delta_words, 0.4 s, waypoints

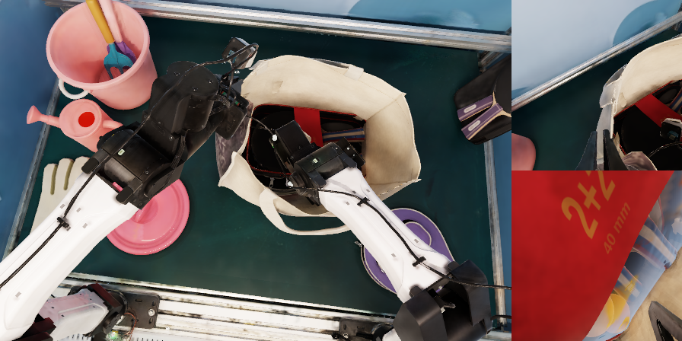R 182 703 183, 46 83 31, 65 -55 52, 97. L -30 504 281, 42 51 75, 80 18 -57, 8. Camera 803, 1 97 25, 100 -1 0

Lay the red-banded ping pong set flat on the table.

R right 30 up 2 near 8 tipnear 3 cw 2 tipleft 1 close 1 L left 9 down 6 near 1 tipnear 1 ccw 1 tipleft 2 close 8
